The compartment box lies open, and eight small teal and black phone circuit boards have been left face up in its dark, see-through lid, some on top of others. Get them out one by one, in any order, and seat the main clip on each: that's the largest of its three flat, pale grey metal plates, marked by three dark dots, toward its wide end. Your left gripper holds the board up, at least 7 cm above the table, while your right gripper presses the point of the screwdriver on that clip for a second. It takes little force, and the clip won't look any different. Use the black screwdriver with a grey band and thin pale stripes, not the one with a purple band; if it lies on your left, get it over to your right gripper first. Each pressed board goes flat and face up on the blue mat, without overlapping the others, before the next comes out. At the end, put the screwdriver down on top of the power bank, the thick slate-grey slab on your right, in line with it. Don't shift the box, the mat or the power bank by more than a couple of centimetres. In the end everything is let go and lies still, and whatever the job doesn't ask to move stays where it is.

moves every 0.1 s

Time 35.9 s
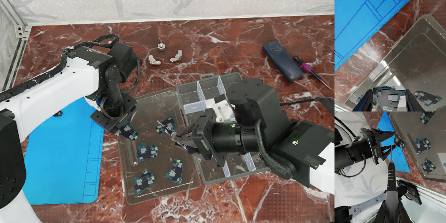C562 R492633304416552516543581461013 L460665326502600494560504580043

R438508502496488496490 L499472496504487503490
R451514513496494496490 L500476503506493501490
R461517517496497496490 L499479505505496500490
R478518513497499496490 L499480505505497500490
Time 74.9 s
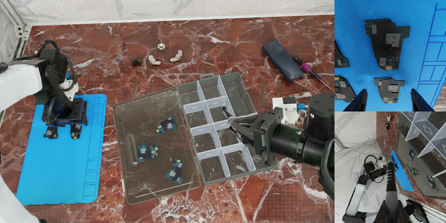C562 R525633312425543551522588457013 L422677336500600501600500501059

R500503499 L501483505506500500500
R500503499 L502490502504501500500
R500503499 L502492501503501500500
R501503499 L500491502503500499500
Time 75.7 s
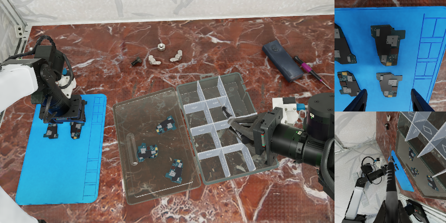C562 R525633312425543551522588457013 L422674337501600505600499501059

R501502499
R501502499
R500502499
R500502499
hold
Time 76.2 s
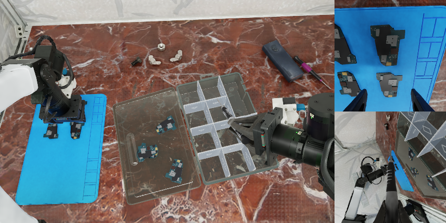C562 R525633312425543550522588457013 L422674337500600505600499500059

hold
hold
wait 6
L508496493499510499500
L516492487498520499500
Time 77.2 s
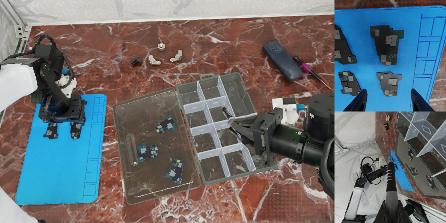C562 R525633312425544550522587457013 L422673337501600505600500497059

L536482477499538498500
L553477468499552498500
L567480462501561498500
L572487460502564497500
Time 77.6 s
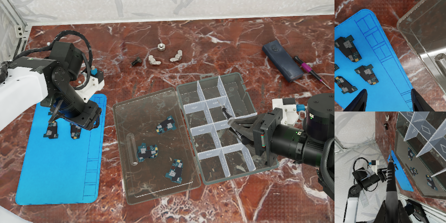C562 R525633312425544550522587456013 L439663330505599509586501448059

L572501461502563497500
L572510463502561497500
L563519467501551498500
L555523471500543497500
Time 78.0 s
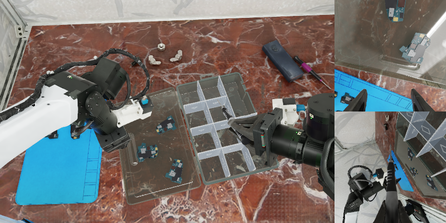C562 R525633312426544550522587456013 L461663318511599507540502409059

L536522478498527498500
L522522481496516500500
L510520487495507501500
L504518490495504501500
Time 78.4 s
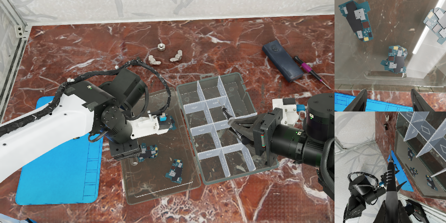C562 R525633312426544550522587456013 L468665314513599505523502403059

L502516493496502501500
L501515493496501501500
L501515493496501501500
L501515493496501501500
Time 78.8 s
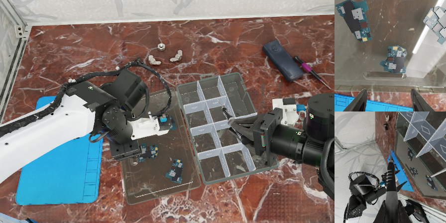C562 R525633312426544550522587456013 L468666314512599504523501403059

L501513494496501500500
L502508496
L502503499
hold
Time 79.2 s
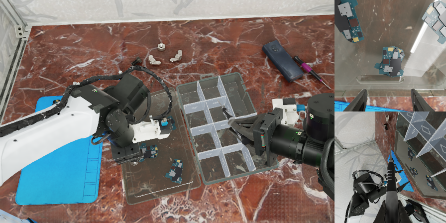C562 R525633312426544550522587456013 L468669312513599502522499402059

hold
hold
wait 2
L505505503502500499500
L511510506504501498500
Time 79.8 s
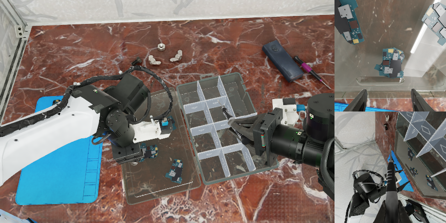C562 R525633312426544550522587456013 L469670313513599502522499402059

L511517505504501498500
L509520503503501499500
L504516501501500500500
L501510501500499501500
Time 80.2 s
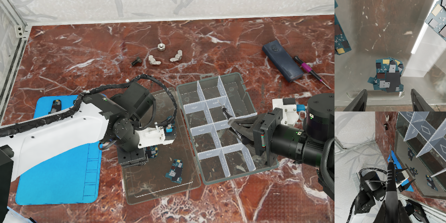C562 R525633312426544550522587456013 L471676312514599502519499402059

L500505501
L499503500
L499502500
hold
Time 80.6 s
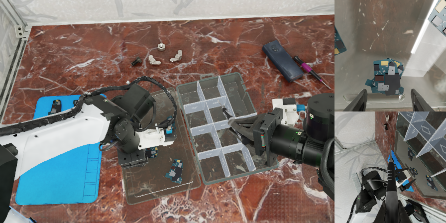C562 R525633312426544550522587456013 L470677312513599501519499402059

hold
hold
L500500501500499501460
L500500501500499501460
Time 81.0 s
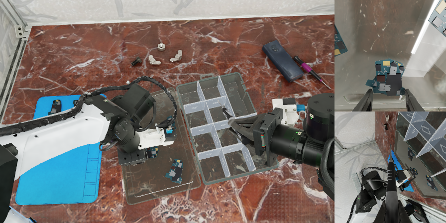C562 R525633312426544550522587456013 L471677312514599502519499402043

L500500501500499501460
L500500501500499501460
L500500501500499501460
L499491501503499499490
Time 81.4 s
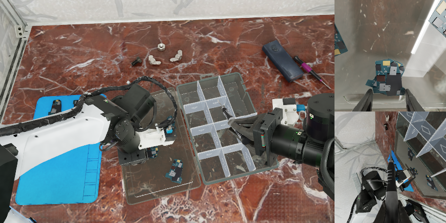C562 R525633312426544550522587456013 L471677312513599502520499402043

L497483501505499497490
L492471501507487496490
L488459502508474495490
L484462505503454498490
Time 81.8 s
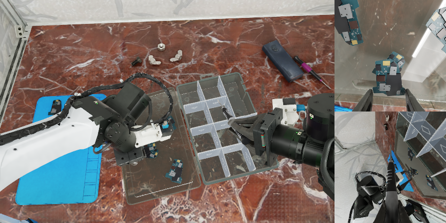C562 R525633312426544550522587456013 L469670312516598509533503406043

L480473506496438502490
R495500498499498500490 L479483507490426504490
R490500496498496499490 L480485509489420505490
R475501492497490499490 L481488509489417504490
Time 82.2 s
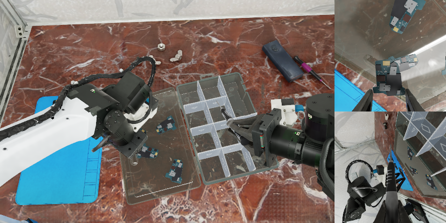C562 R524634311425545548523587456013 L467665314506599508584499445043

R461499488496485498490 L480489508489416503490
R449494487496481498490 L481489509491417502490
R442490487496480498490 L483488510492419502490
R439490487497480498490 L484488512493424501490
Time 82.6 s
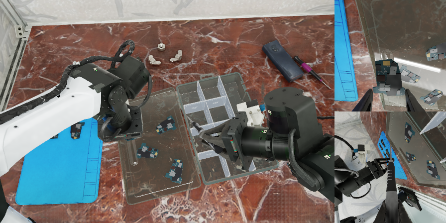C562 R507637306418551528536582455013 L464662319501600502598499521043

R438490486498481498490 L485488513494428501490
R437494488498482498490 L487490511495441500490
R436495489498484498490 L489491509496452499490
R439497503498488498490 L491493505497470499490
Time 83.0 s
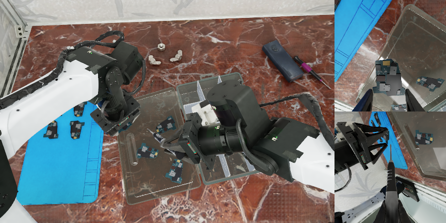C562 R487637302417555508548579460013 L461660325500600500572500570043

R443497515499492499490 L493494504498484499490
R455502521499496499490 L494495502498493500490
R466507518499498499490 L495496500498496500490
R477508510499498498490 L495496499498497500490
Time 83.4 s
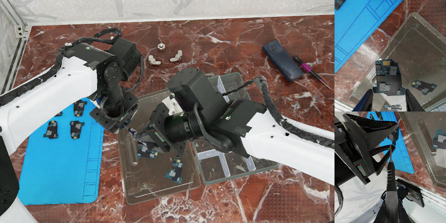C562 R474640308418557503551576461013 L461660326500600500566500575043

R484505506 L495496498
R489499503 L495496498
R492497501 L495496498
R492495501 L496497498
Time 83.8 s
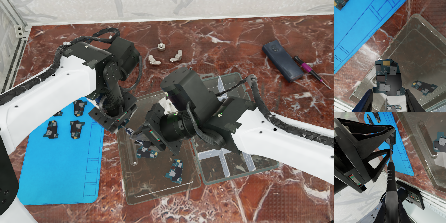C562 R472642309419558502552575460013 L460659326500600499564501577043

R492495501 L498498498
R492495501 L499498499
R493495501
R494496501
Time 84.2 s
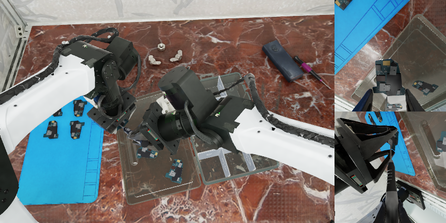C562 R471641309418558502552576461013 L460659325500600498564502577043

R497498500
hold
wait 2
R498502501499500500490
R496503503
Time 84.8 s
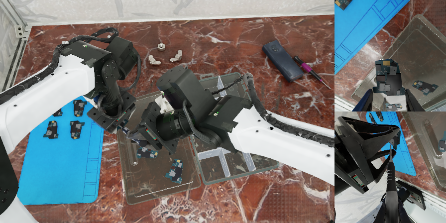C562 R470641310418558502552576461013 L460659325500600498564502577043

R496505503499500499490
R497505502
R499503500499500499490
R501503499
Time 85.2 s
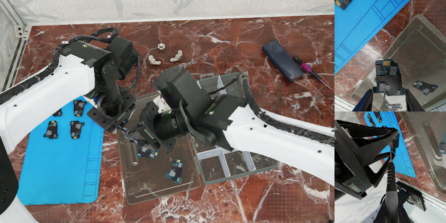C562 R469643310419558502553575461013 L460659325500600498564502577043

R502504498
R502505498498500499490
R502505498
R502505498
R502505498
R502505498
R502505498
R502505498
R502505498
R502505498
R502505498
R503505498
R503505498
R503505498
R503504498
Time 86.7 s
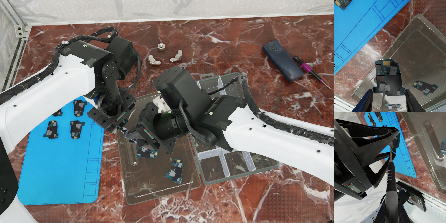C562 R469643310418558502552576461013 L460659325500600498564502577043

R503504498
R503504498
R503504498
R503504498
R502495498
R501487499
R519473489499502498490
R537461479500505498490
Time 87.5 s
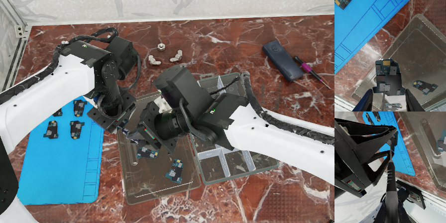C562 R472642308420560500554573458013 L460659325501600498564501577043

R560459488506513502490 L495502501502511499490
R572459506513520508490 L489504502504521499490
R578470522517525510490 L469512495504534500490
R578479527518525510490 L452519489503543501490
